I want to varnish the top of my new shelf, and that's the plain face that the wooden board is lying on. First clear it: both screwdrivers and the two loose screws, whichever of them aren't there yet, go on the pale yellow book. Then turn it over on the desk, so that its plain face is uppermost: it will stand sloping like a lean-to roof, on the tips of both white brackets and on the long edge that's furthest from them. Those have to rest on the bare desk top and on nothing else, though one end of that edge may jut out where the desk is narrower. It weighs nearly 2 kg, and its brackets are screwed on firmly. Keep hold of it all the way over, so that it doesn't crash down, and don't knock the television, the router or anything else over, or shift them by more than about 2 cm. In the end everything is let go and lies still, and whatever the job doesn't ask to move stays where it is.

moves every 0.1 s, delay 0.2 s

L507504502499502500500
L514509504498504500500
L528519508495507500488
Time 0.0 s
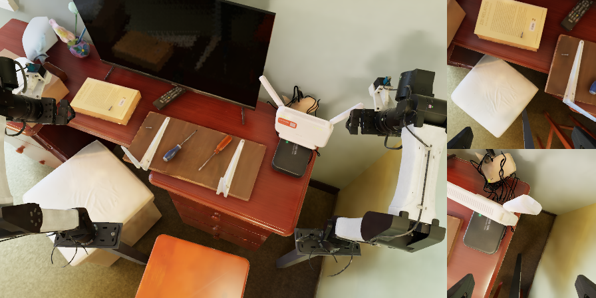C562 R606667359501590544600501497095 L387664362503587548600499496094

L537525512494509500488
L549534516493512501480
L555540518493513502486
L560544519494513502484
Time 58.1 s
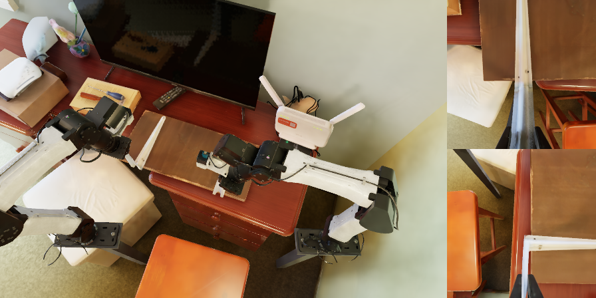C562 R500694325458590514532500595006 L426695349506596528595503469022

R493508460497502497494 L492513467494501500490
R493508460497502497494 L493514468494501500490
R493507461497502497494 L494515469494501500490
R494507462496502496494 L494515470494501500490
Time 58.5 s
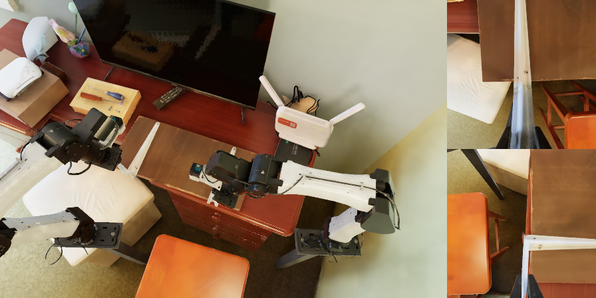C562 R496695316458589515533500595006 L421694340507595529595503468022

R495507465496502497494 L496515474494501500490
R497506468496502497494 L497515478494500501490
R499508473497502497494 L500516483494500501490
R500509476497502497494 L501518486494500501490
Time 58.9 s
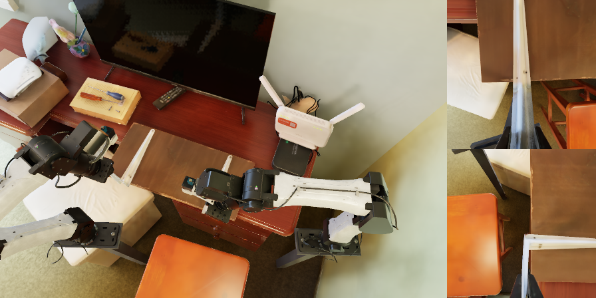C562 R492695307458589516533499594006 L418694331508595530594502467022

R501511479498502497494 L502521489496500500490
R502513481499502496494 L503522491497500500490
R502513484499502497494 L503522494497500500490
R503513486499502497494 L505520497497500501490
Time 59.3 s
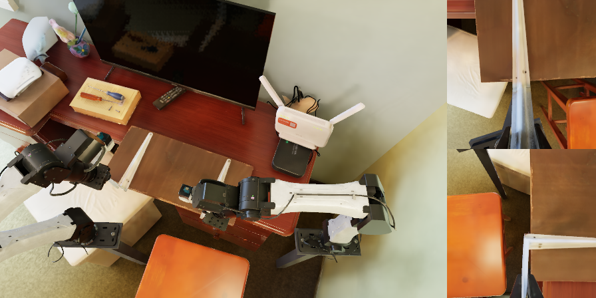C562 R491696303459590517533497594006 L416695327509595531594502467022

R504513488498502497494 L506519499496500501490
R505513488498502496495 L507517501496500502490
R505513488497502496495 L507517502496501502490
R505512489497502496495 L507516502496501502490
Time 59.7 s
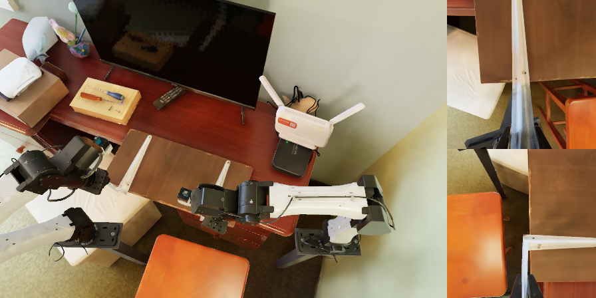C562 R490696302459590518533496594006 L415696325511594532595500467022

R505512489497502496495 L507516502496501502490
R505512489497502497495 L507515503496501502490
R505512489497502497495 L506511503497501501490
R504511489497502497495 L506506504
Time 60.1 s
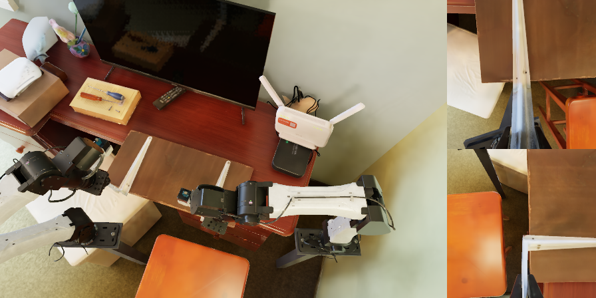C562 R491696302460590518533495594006 L416698324510595530595500468022

R503510489497502498495 L504502503
R502509490497501499495 L503499503
R502509490497501498495 L502499501
R502509490497501498495 L502499501
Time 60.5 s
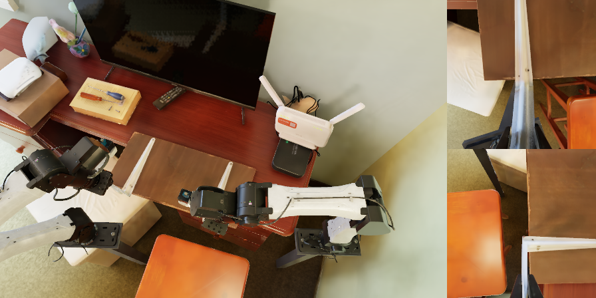C562 R491697301461590519534495594006 L416700325509596528594501467022

R502509490497501498495 L502499502
R502509490497501498495 L502499502
R503509490497501498495 L501499502
R502509490497500498495 L501499501
R502509490497500498495
R502509490497500498495
R502509490497500498495
R502509490497500498495
R501504495497500498540 L501499501501499500540
R500498500497500498540 L501498501501499500540
R500494502499500499540 L498498499499499501535
R498478510505500504522 L485506487493498507506
R495463511508500508510 L481504486490498509500
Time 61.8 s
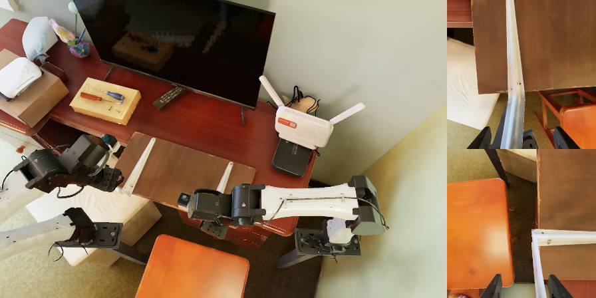C562 R492703297468594511534501594048 L422697329517592535594496465062

R494457513510500509500 L482499488490499510500
R498443509510500509500 L484487495489498511500
R503432506510500508500 L485480498488499512500
R496429490513499508500 L483475502488496513500
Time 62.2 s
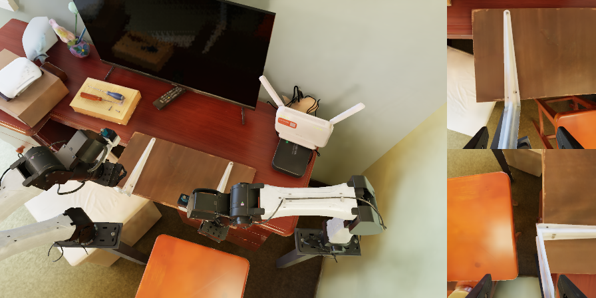C562 R493700296469595508535504594062 L424692332520590539594494465065

R490435472515497508500 L481474502487493513500
R473458479528492508500 L465484503487489513500
R459477498540489510500 L449493504487486513500
R449492523551489511500 L435508501486485513500
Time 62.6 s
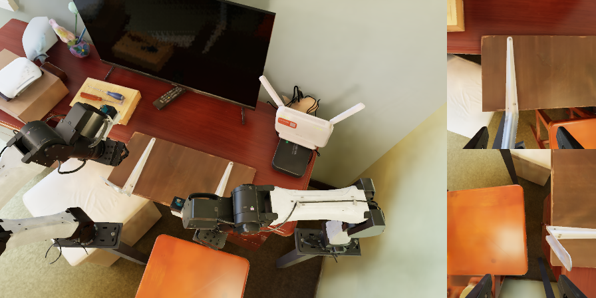C562 R489684286463593508530504595062 L427677343519589541595494469065

R441494534556487514500 L434516499485486512500
R439496538558488516500 L436521496485487511500
R441500537559489515500 L440521496485487509500
R448503534556491513500 L442521495486487507500
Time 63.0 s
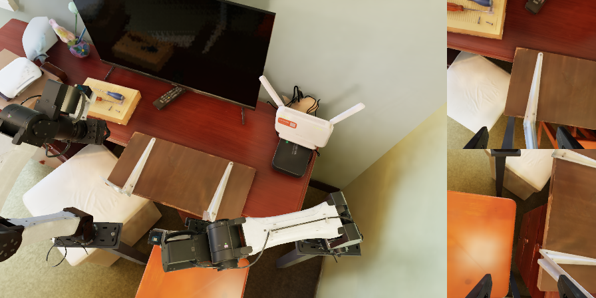C562 R477692284460586533516471594062 L411673354506588546600498490065

R453501533553494512500 L443521495487487505500
R462496533549497512500 L444522491488487504500
R467492531546499512500 L445523488488487503500
R474490529542502511500 L447527483488487502500
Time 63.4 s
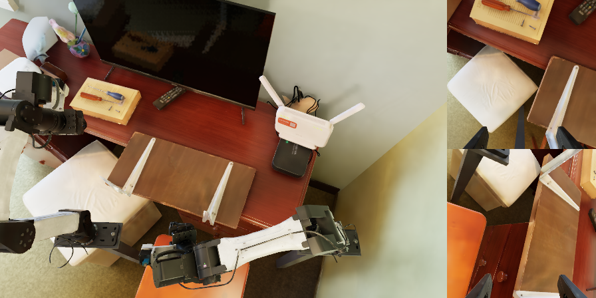C562 R465711290453566559501434575062 L392674360493588547599503510065

R478489528539504510500 L448532480487488500500
R484488528536506509500 L452535478486489499500
R489487528533508509500 L455534479486491498500
R492484527531509509500 L467532480486494496500
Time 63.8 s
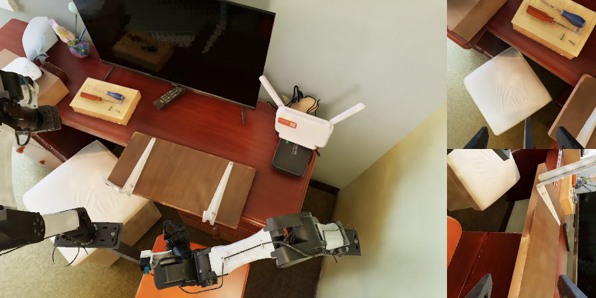C562 R459725296449546573494414550062 L371675363481586547596506528065

R495483529529511508500 L477530480487496495500
R498482531527512508500 L494528479487499494500
R501481531525514508500 L504526478487501493500
R505481530523514508500 L510526477486501492500
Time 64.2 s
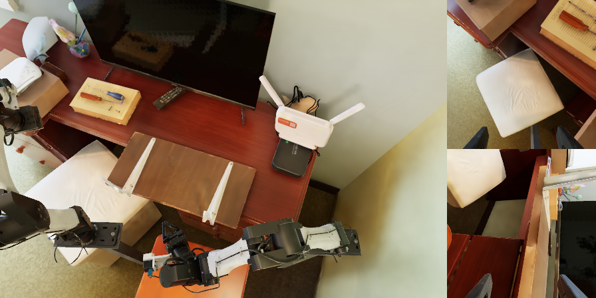C562 R456736300446529579491405529062 L357677363474585546593509536065

R508481528521515507500 L510527476485500492500
R511479527519516508500 L510527475485499492500
R513477526517516508500 L510527475485499492500
R511469520512515509500 L510525476486499492500
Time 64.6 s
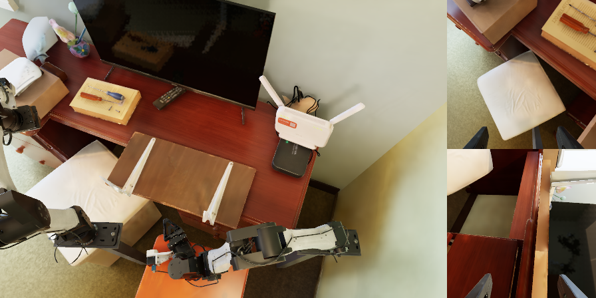C562 R456744305447514584489401510062 L356677364474585547593509535065

R510467517507514508500 L510520478487500493500
R510469515504514506500 L510514481490500495500
R510471513503513507500 L509510485492500496500
R509473512502513507500 L507506489495500497500
